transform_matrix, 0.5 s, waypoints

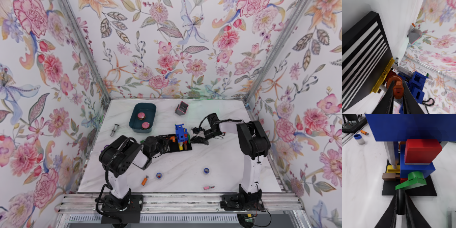R 340 -81 37, -10 81 -57, 99 12 0, 16. L 339 74 69, 71 -62 -33, 47 7 88, 17. Camera -124 71 882, 63 -1 -77, 0 -100 1
right matrix: -0.069 0.992 -0.103 0.340 0.570 0.124 0.813 -0.081 0.819 -0.003 -0.574 0.037; gripper: 0.016
left matrix: 0.523 0.466 0.714 0.339 0.781 0.074 -0.621 0.074 -0.342 0.882 -0.325 0.069; gripper: 0.017

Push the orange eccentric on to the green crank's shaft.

right matrix: -0.071 0.992 -0.101 0.340 0.570 0.124 0.812 -0.081 0.819 0.000 -0.574 0.037; gripper: 0.009
left matrix: 0.521 0.471 0.712 0.341 0.781 0.075 -0.620 0.069 -0.345 0.879 -0.329 0.068; gripper: 0.014
